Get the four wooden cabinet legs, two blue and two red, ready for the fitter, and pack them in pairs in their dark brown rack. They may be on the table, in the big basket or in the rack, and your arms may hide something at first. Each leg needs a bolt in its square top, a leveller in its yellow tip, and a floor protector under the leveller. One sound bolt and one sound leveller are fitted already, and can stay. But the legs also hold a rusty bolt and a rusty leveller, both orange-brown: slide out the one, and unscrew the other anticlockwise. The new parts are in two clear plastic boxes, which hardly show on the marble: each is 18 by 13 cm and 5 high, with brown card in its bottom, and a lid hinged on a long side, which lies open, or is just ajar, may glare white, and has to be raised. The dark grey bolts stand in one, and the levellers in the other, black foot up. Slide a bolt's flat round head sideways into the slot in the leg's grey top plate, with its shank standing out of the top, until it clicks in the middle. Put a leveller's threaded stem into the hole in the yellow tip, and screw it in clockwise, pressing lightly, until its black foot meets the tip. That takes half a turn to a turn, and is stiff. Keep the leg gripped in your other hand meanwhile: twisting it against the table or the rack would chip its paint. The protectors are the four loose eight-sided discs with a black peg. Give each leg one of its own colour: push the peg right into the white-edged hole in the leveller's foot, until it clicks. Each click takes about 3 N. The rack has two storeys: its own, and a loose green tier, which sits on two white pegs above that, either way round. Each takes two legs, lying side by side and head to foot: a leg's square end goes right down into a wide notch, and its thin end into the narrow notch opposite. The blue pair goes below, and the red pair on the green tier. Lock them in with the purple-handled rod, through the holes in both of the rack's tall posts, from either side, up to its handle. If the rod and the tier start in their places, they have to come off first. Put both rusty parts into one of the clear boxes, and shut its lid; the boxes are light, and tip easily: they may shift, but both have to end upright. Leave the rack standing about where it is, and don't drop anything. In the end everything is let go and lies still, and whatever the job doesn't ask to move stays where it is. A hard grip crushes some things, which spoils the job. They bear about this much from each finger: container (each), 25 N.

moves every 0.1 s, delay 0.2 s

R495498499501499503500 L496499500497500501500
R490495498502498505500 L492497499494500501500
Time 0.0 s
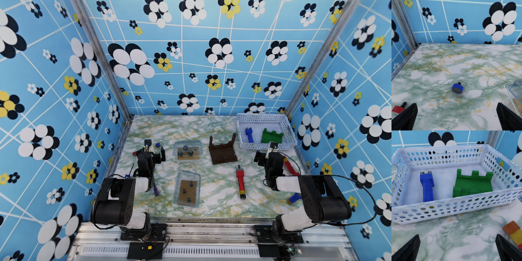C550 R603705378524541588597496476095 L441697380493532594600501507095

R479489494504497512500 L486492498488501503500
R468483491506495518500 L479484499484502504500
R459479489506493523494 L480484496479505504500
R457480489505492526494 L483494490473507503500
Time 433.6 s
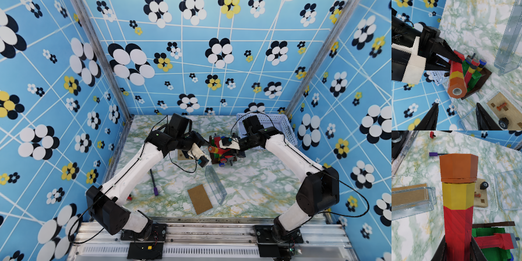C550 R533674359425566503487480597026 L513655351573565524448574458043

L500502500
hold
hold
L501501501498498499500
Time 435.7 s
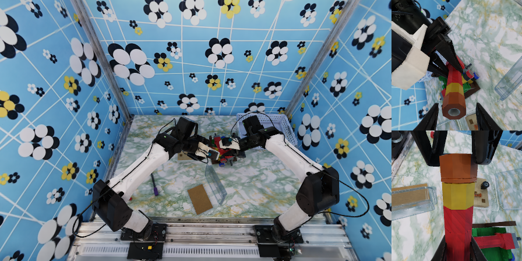C550 R533675359425566503487481597026 L519660352574564521468561428043

L503505508
L503505507
L503504507
L503504506500498501460
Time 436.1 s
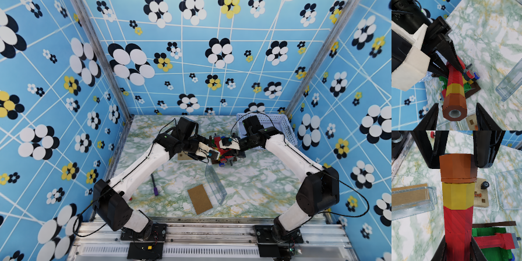C550 R533675359425566503487481597026 L519661353574564522468562428043

L502503504500499500460
L501501503500499500473
L500500502500500500473
L500500502501500500473
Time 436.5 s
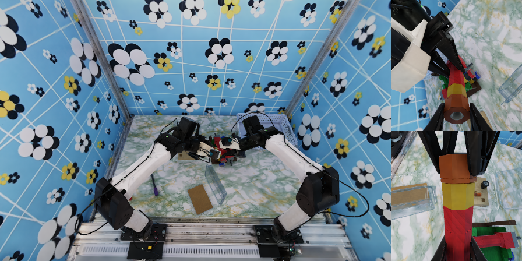C550 R533675359425566503487481597026 L520662354573564523469561427028

hold
hold
hold
hold
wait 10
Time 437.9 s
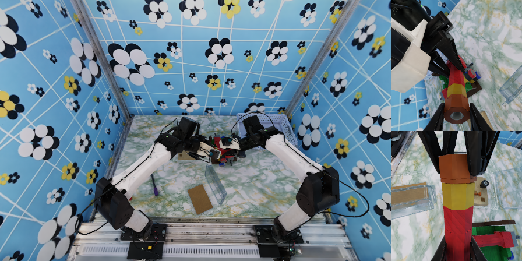C550 R534675359425566504487480597026 L520662354573564523469562428028

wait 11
L500500500484487495490
L500500500469474490490
L500500500456464486490
L500500500449458484490
L500500500446455483490
L500500500444454482490
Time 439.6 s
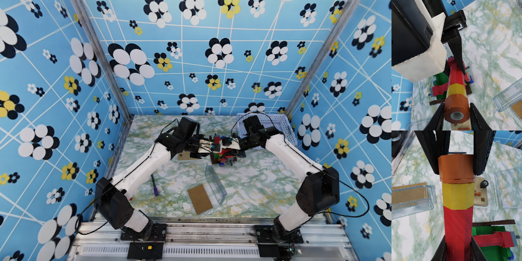C550 R534675359425566504488480597026 L520661354574564523496537407028

L500500500443453482490
R498500499 L500500500442452482490
R498500499 L499500500442452482490
R498499499 L499500501442452482490
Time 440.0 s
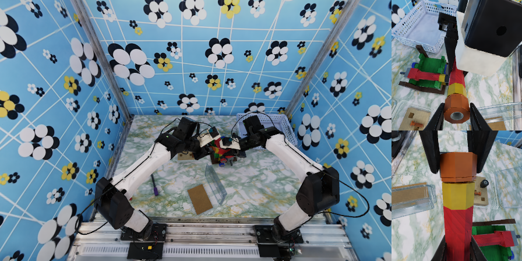C550 R534675359425566504488481597026 L520661354575563522539485409028

R497499499 L499500501442452482490
R497499499 L499500501442452482490
R497499500 L499499501456463487490
R497498500 L498499501470475491490
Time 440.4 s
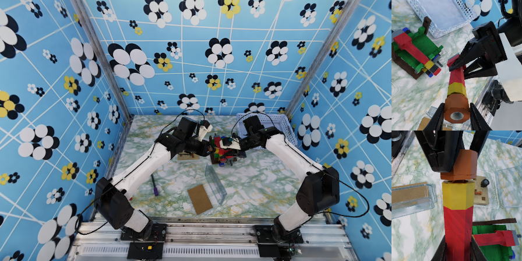C550 R534675359425567503488482598026 L520661354575562522564438455028

R497498500 L497498500479482494490
R496498500 L495497500482484495490
R496498500 L494495499483485496490
R497498500 L493494498483486496490
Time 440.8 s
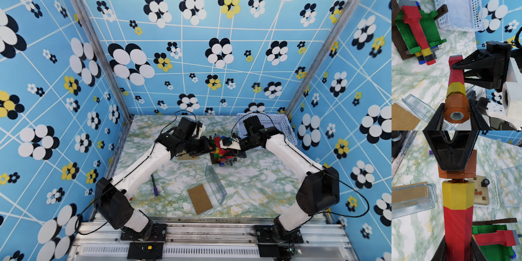C550 R534675359425567503488482598026 L520661354575562522565425490028

R497498500 L493494497486488497490
R497498501 L493493497489490497490
R498498501 L494494498479482494490
R499498501 L494494498468473490490
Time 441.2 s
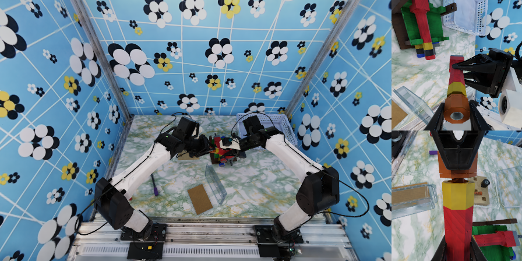C550 R534675359425566503488482598026 L520661354575562522563422504028

L495495498458466487490
L495495498453462486490
L496495498451460485490
L496495498449459485490
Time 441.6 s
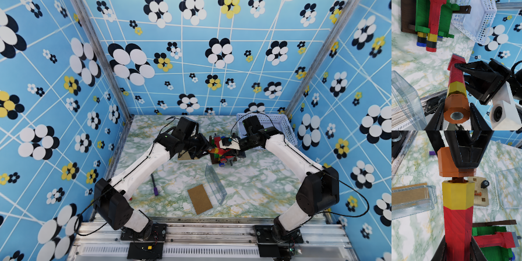C550 R533675359425566503487481597026 L519661354575562522549425544028

L495494498462469489490
L494494497475480493490
L493493497487489497490
L492493496492494498490
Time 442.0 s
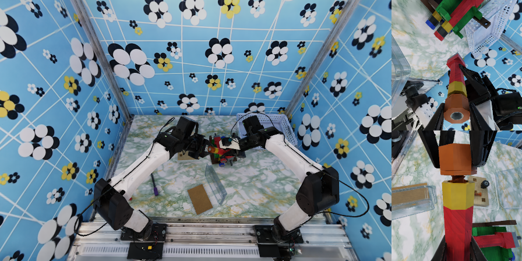C550 R533675359425566503487481597026 L519660354575562523520445581028

L492493496495496499490
L493493496496497500490
L493494497497498500490
R502501501 L493495497497498501490
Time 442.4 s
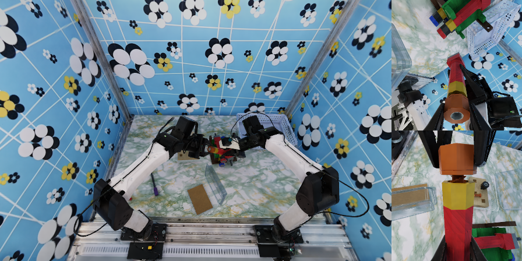C550 R533675359424565503487481597026 L518660354575562523518448583028

R502501501 L494494497498498501490
R502501501 L494495497
R503502502 L495496498
R504502503 L496497499
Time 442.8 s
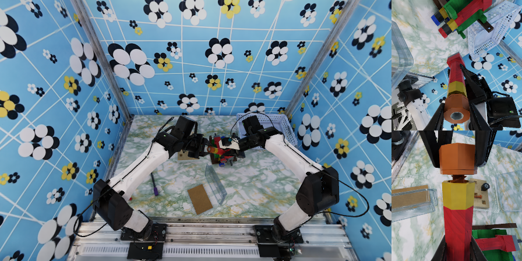C550 R532674358424564502486481597026 L518659353575562522517449585028

R505503504501502498490 L497497500
R505503504501502498490 L498498501
R505503503501502498490 L498498501
R504503502500502498490 L499499501
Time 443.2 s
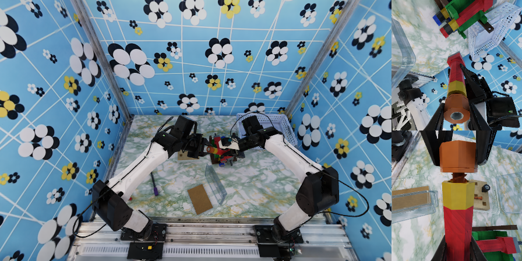C550 R532674358423564502486481597026 L517659353575563522517450585028

R504503502
R504503501
R503503501
R503503501
R503503501
R503503501
R503503501
R503503500
R503503500
R503503500
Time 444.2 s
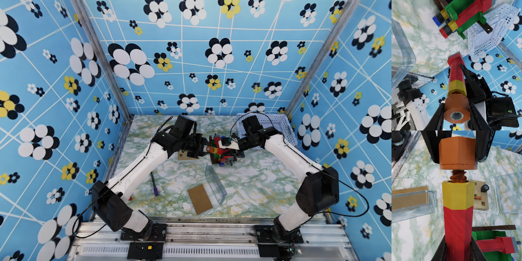C550 R532674359423564503486480597026 L517659353574563523516450585028

R503503500
R503503500
R503504500
R503503500 L501501500
R502503500 L501502500
R502503500 L503504500
R502502500 L505505501
R502502500 L505506501
R501502500 L506507501
R501502500 L506506501499501499516
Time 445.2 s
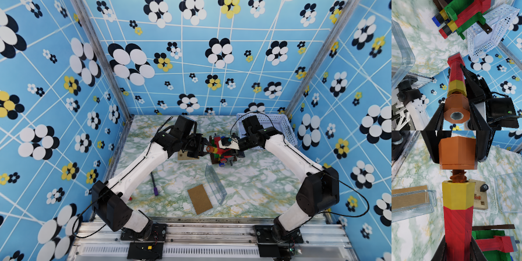C550 R532674359424565503486479597026 L517659353574563523516449585028

L505506500499501499516
L505506500499501499515
R494497498501498503490 L507505498499502499500
R490495497501497504490 L507505497498503498500
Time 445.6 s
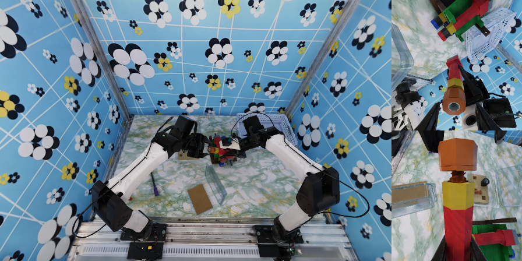C550 R535676359427568504489482598026 L517659354573564526515448584043

R491494498501497504490 L507505496498503498500
R492493499501497504490 L506505496498503499500
R492494498501497504490 L505504496498503499500
R493494499501498503490 L504503497515516505500
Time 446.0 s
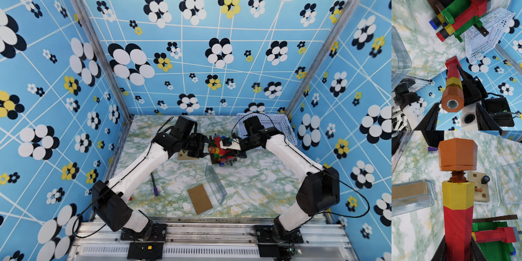C550 R535676359427568504489482598026 L517660355573563526515448584043

R495496500 L502502498532529511500
R498497500 L501502499547540516500
R500498501 L501501499555546518500
L501501499559549520500
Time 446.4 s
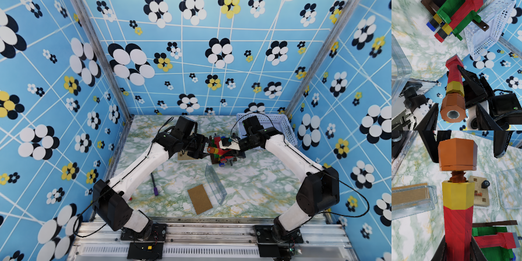C550 R533675359425566503487481597026 L518660354574563524533435568043

L501501499561551520500
L501501499562552521500
L501501499563552521500
L501501499563553521500
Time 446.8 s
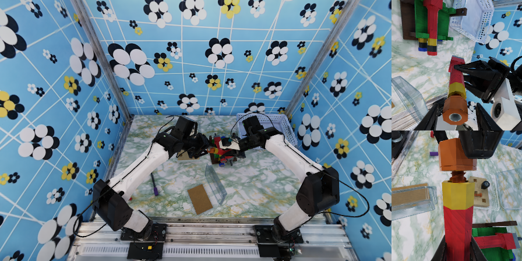C550 R533675359425566503487481597026 L518660354574563523564423504043

L501501499563553521500
L501500499564553521500
L501500499563553521500
L501501499563553521500
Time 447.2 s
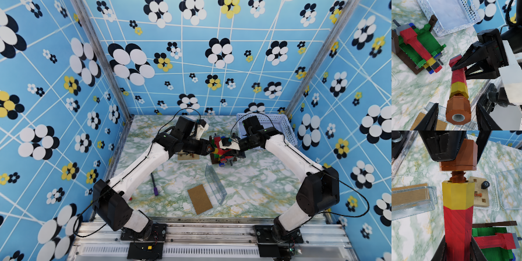C550 R533675359425566503487481597026 L518660354574563523560454434043

L501500499563553521500
L501500499563553521500
L501501499563552521500
L501501499546538515500
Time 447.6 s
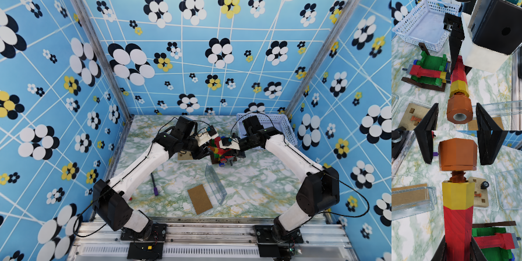C550 R533675359425566503487481597026 L518660354574564523520512403043

L501501499529524510500
L501499499516513505500
L501499499509508503500
L501499499505505502500
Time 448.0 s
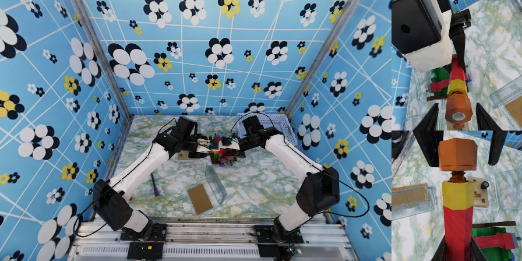C550 R533675359425566503487481597026 L518661354573564523488546412043

L501499499503503501500
L501499499502502500460
L501499499501501500460
L500499499500500500473
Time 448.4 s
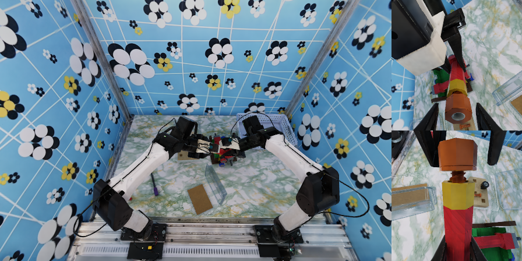C550 R533675359425566503487481597026 L518661354573564523484550415028

L500499499499500500473
L500499499499500500473
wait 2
L500499499483486495490
L500499499467473489490
L500499499454462485490
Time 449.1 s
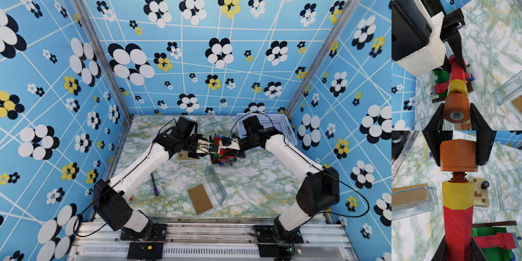C550 R533675359425566503487481597026 L518661354573564523485548414028

L500499500447456483490
L500498500444453482490
L500498501442452481490
L499497501456463485490
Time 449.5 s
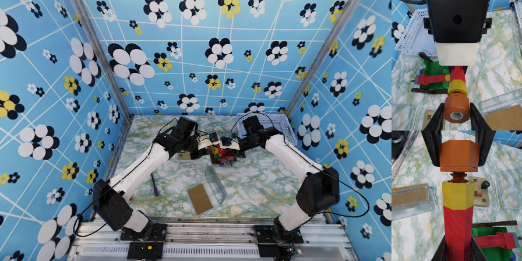C550 R533675359425566503487481597026 L518661353573564522525505403028

L499496501471474490490
L496494501480482493490
L494492500483484494490
L492490500484485494490
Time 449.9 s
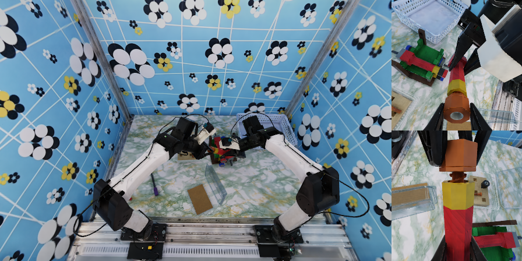C550 R533675359425566503488481597026 L518661353574564522551469419028

L491489498484486494490
L492489498487488495490
L492489498490490495490
L493490499479481492490
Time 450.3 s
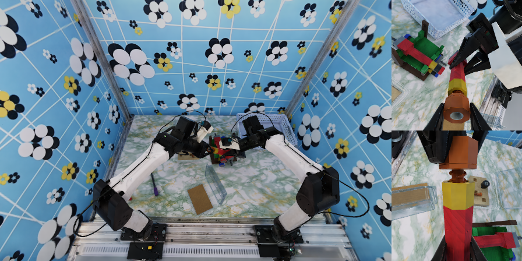C550 R533675359425566503487481597026 L518660353574564521558456432028

L493490499467470488490
L493490499456461485490
L494490499450456483490
L493491499448454482490
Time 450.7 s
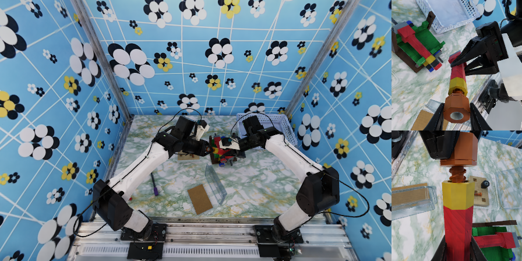C550 R533675359425566503487481597026 L517660353574564521566437459028

L493492500446453482490
L493492500446452482490
L493493500445451482490
L493493500445451482490
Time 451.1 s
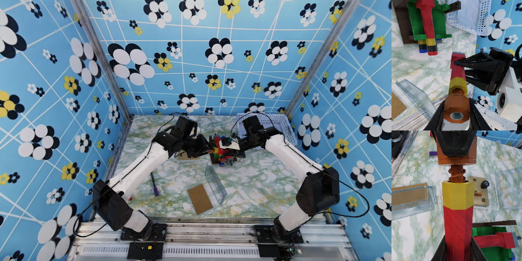C550 R533675359425566503487481597026 L518660353575563520559423524028

L492494501444451483490
L491494500460464487490
L490493500475476492490
L489493499487486496490
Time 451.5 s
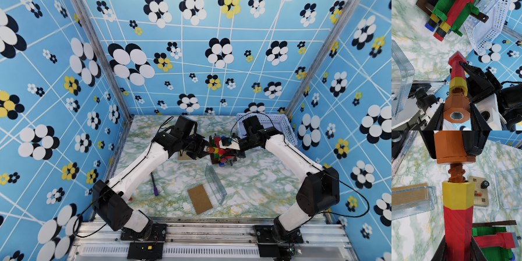C550 R533675359425566503487481597026 L518659353575563521526442577028

L488492499493492498490
L489493499496494499490
L490493499498495500490
L490494499499496500490
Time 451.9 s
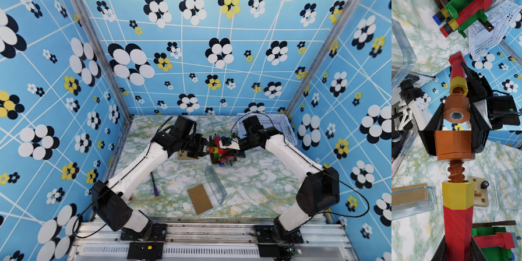C550 R533675359425566503487481597026 L517659353575562521518450585028

L490494499499496500490
L491494499500497501490
L491494499500497501490
L492495500
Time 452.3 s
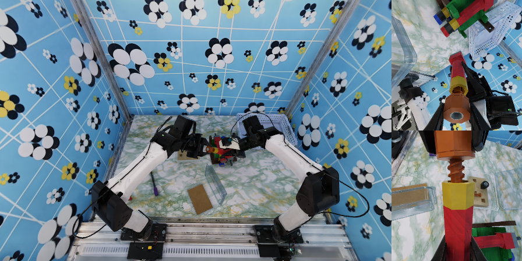C550 R533675359425566503487481597026 L516658352575562521517451586028

L494497500
L497499501
L499500502
L499501503
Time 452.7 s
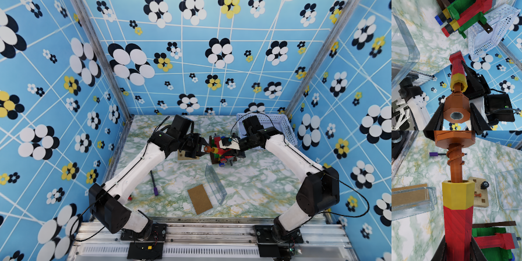C550 R533675359425566503487481597026 L515657352575563522515451586028

L500501502
L500501502
L500501502
L500501502
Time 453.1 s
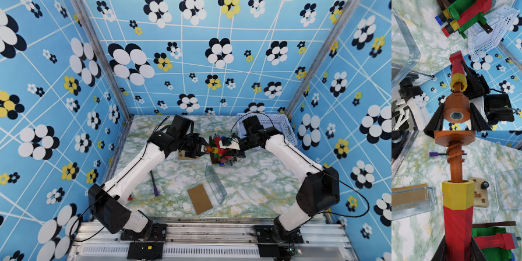C550 R533675359425566503487481597026 L514657352575563523515451586028

L500501502
L500501502
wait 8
L498499500
L495496499
L488491496
L483486493
L480484491502501502490
L481483488504503503490
L487482483506506503490
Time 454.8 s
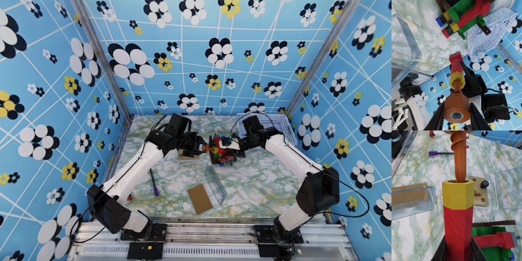C550 R533675359425566504488481597026 L510655353573564524513452587028

L490483481507508504490
L490484482508509505490
L488485483509510506490
L486486483511511507490
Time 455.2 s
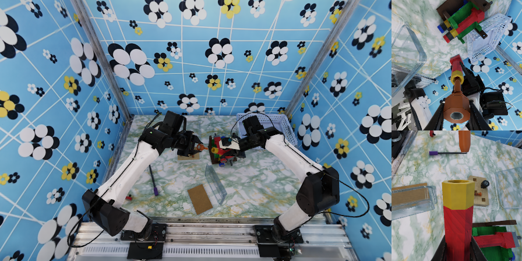C550 R533675359425566503488481597026 L506652351570567525519449584028

L484488482512513509490
L483489483514515511490
L482490484515517513490
L481494487515519515490
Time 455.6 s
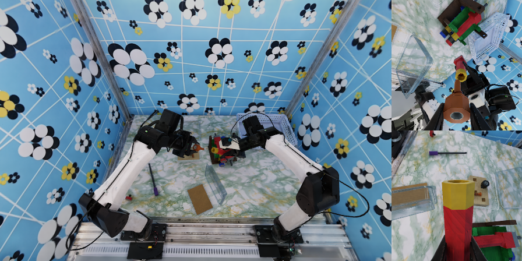C550 R533675359425566503488481597026 L502650349566571525531444577028

L481498488515520516490
L482503492514521517490
L484508495513522518490
L486512498512523518490
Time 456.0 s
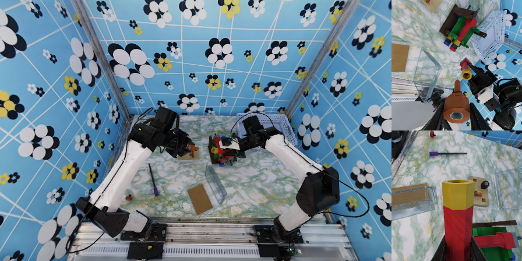C550 R533675359425566503487481597026 L495648347559576527550439561028

L487513500511523518490
L487515502510524517490
L488514504510524517490
L489516506510525516490
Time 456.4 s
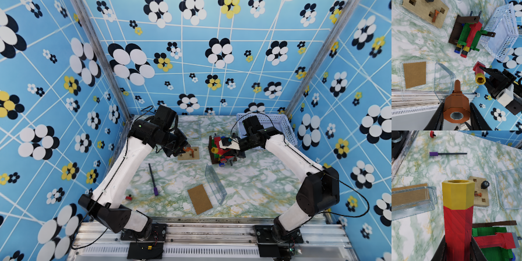C550 R533675359425566503487481597026 L491651349550583525571445543028

L491516507509526516490
L491518508508526516490
L492518510508526515490
L492520510507527515490
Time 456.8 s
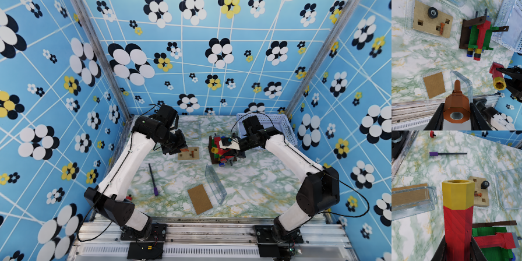C550 R533675359425566503487481597026 L487657352541589522586455523028

L492520511506527515490
L493522513505528514490
L494522514505528514490
L494523514504528513490
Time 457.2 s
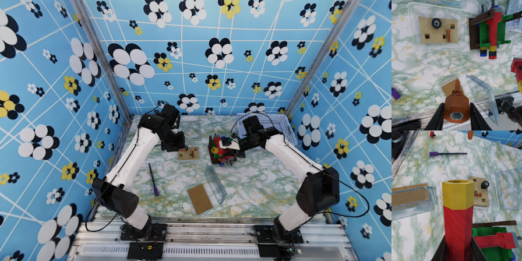C550 R533675359425566503487481597026 L484664357532593518595468499028

L495523515504528513490
L496523517503529512490
L497524519503529511490
L497525520503529511490
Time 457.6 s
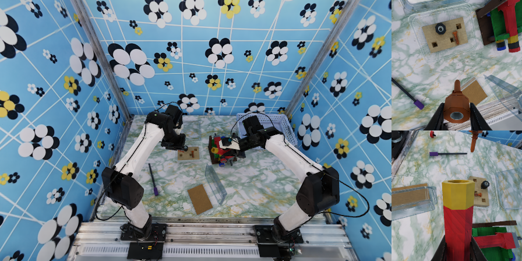C550 R533675359425566503487481597026 L481672362522597512595481475028

L497526520502529510490
L498527521501529510490
L499528522500529510490
L499531522499529509490
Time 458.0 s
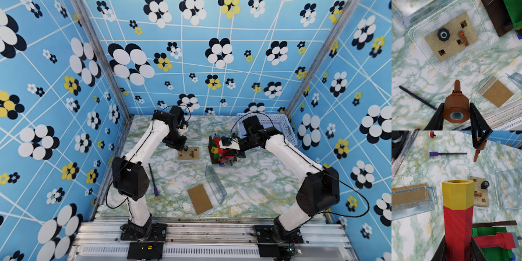C550 R533675359425566503487481597026 L479681368513599508587493452028

L499531520499528508490
L500521514499522505490
L501518511499519504490
L503515510499517503490
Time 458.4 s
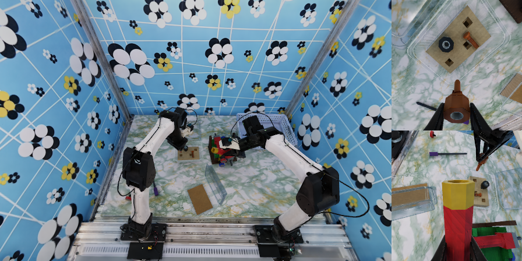C550 R533675359425566503487481597026 L478692375505600504573499432028

L503516509499515503490
L503513505498511502490
L503512503498509501490
L504510503498508500490
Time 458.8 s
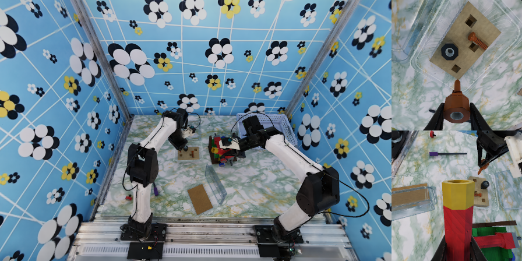C550 R533675359425566503487481597026 L477696379501600504564502423028

L504510503498507500490
L504511503498506500490
L504511501498506500490
L504511501498505500490
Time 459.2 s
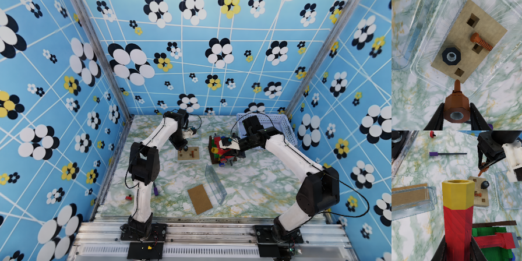C550 R533675359425566503487481597026 L477699380500600503560503420028

L504511500498505500490
L504511498497504500490
L504509497497503499490
L504507496497503499490
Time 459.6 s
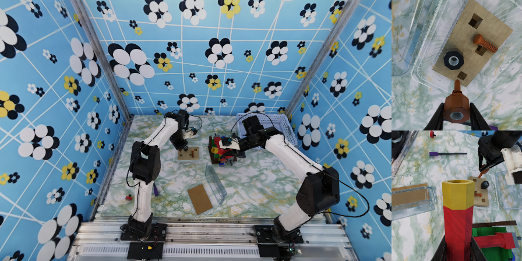C550 R533675359425566503487481597026 L477701382499600504557504418028

L504506495497502499490
L504506494496502499490
L504506494496502499490
L504505494496502499490
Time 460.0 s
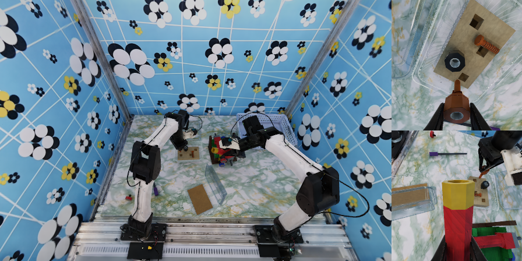C550 R533675359425566503487481597026 L477701382499600504556504417028

L504503494497501499490
L504501495
L504500496
L502500497
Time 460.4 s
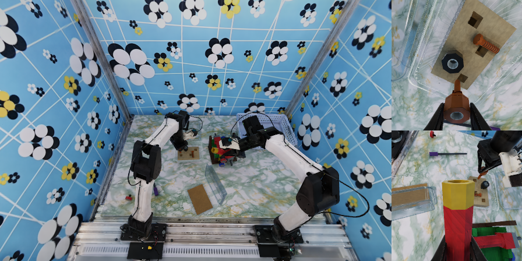C550 R533675359425566503487481597026 L477703381499600502556502417028

L501500498
hold
hold
hold
